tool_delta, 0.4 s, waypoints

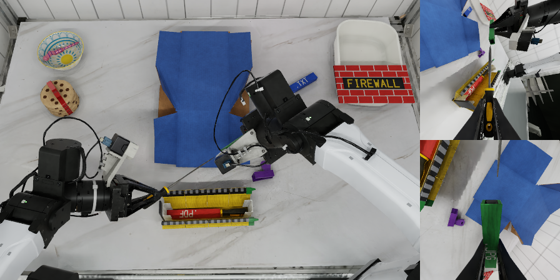R 86 700 318, -28 90 34, -52 -44 73, 20. L -112 695 189, 90 42 14, 43 -75 -51, 15. Camera 846, 0 91 40, 100 0 0

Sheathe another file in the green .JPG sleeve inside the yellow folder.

R500500500500500500480 L500505508499500501485
